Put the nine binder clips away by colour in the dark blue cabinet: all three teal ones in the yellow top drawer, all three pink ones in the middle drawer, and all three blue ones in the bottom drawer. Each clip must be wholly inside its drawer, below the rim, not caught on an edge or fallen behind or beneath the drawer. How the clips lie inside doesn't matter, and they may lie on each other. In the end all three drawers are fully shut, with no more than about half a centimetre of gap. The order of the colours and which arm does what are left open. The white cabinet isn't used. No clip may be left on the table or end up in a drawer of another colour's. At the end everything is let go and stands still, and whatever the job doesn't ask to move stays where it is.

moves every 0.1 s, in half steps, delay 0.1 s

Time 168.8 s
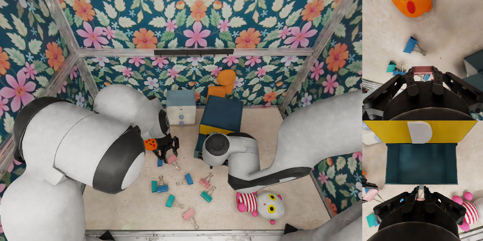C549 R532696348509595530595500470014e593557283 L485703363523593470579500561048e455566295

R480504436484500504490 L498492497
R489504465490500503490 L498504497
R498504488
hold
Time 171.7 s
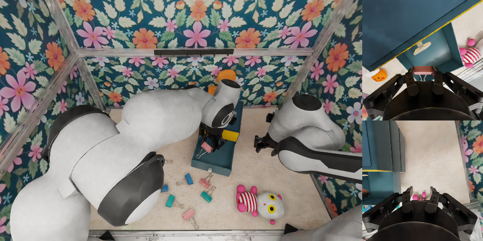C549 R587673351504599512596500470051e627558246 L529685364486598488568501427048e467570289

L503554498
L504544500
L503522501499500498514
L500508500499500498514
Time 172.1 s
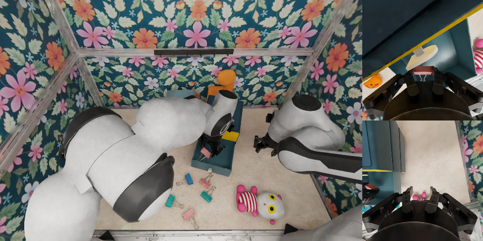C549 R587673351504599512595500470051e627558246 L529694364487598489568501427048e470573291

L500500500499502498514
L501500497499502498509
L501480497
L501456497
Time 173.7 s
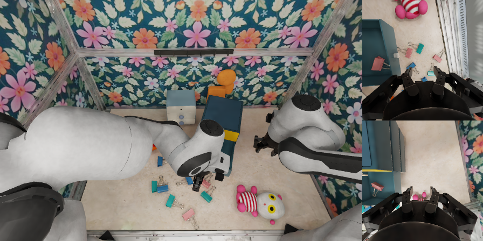C549 R587673351504599512595500470051e628558247 L513688321495600496458494409062e437555272

L470564425502566492500
L470564425502564492500
L473552439503552494505
L480542452503542496505
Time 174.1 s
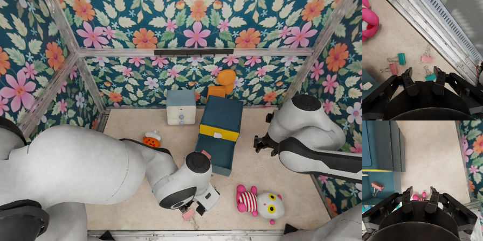C549 R587673351504599512596500470051e628558247 L506701305499600499422499438064e436555270

L491520480502522499500
L498508497
L502498503
hold
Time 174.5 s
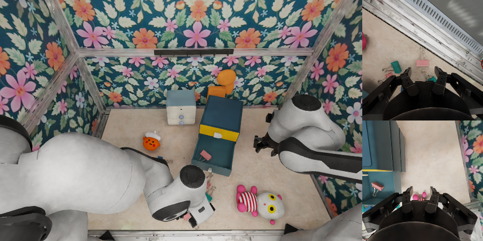C549 R587673351504599512596500470051e628558247 L505703302500600500416500445067e439555270

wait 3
L501524502
L499546503500498500500
L501570502
L504572503
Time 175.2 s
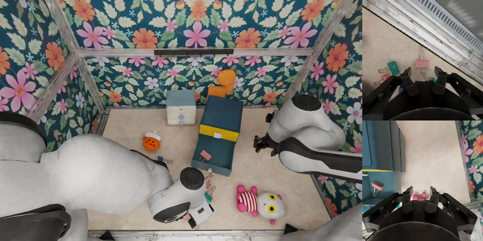C549 R587673351504599512596500470051e628558247 L504712303499600500417499445067e446557272

L505558502
L504546503
L501522502499498498460
L501508502499498498460
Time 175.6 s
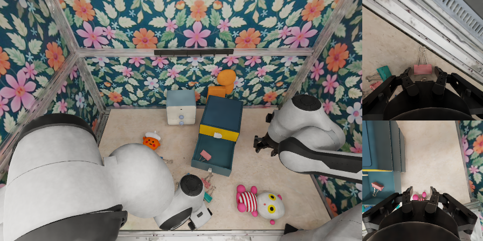C549 R587673351504599512595500470051e628558247 L505721303500600500417500444060e458561274

L502500499500500500460
L502500499500500500460
L500482500500500500460
L498462501500500500460
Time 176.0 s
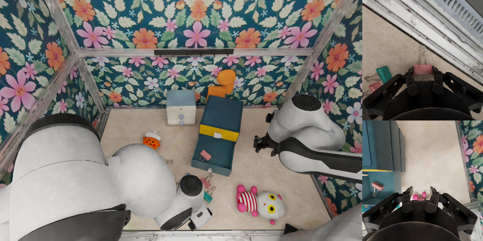C549 R587673351504599512595500470051e628558247 L505720303500600500417500444048e455560274

L499436498500500500460
L498426497
L497436499
L496450500
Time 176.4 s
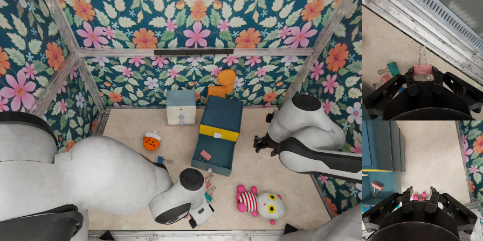C549 R587673351504599512595500470051e628558247 L505706303500600500417500444048e443556271

L497478499
L497496499
L500504500
hold
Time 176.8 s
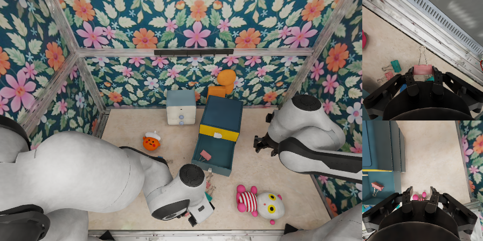C549 R587673351504599512595500470051e628558247 L505703303500600500417500444048e437555270

hold
hold
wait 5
L514484524502508499490
L527468549504514500490
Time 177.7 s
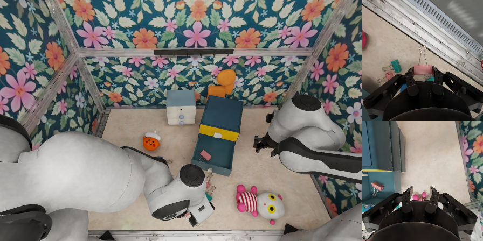C549 R587673351504599512595500470051e628558247 L506703304501600501416501446048e437555270

L541448582507520501490
L549438596509526500490
L556434604509528500490
L554436605508528502490
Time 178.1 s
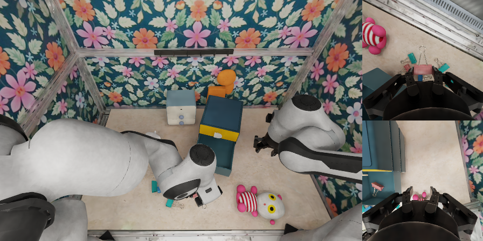C549 R587673351504599512595500470051e628558247 L517690323503600507408505462048e438555272

L556436604508528502490
L557434606510528501490
L557440606510528501490
L559444609508528502490
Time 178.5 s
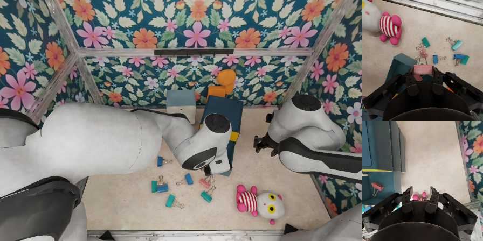C549 R587673351504599512595500470051e628558247 L529677345504599514402507483048e445557276

L556474613508528502490
L555498618508528502490
L536552585505520502490
L526582550503512501490
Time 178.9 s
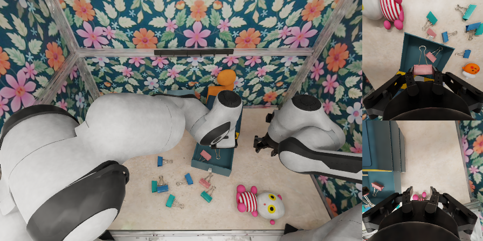C549 R587673351504599512595500470051e628558247 L540676368506598519400505502048e458563282

L510592513
L503578505
L498556501
L498544501
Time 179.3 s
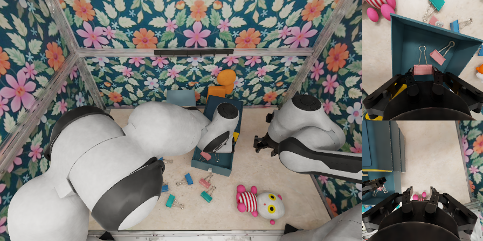C549 R587673351504599512595500470051e628558247 L541694369506598520400505505048e467570288

L501522502500500500514
L499506503500500500514
L501494502500500500514
L497496499500500500509
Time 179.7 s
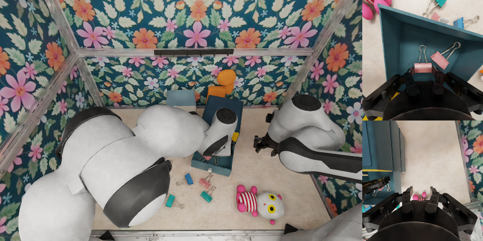C549 R587673351504599512595500470051e628558247 L541697369506598520400505505062e469571289

L497474499
L497450499
L493414495
L490398490500504500500
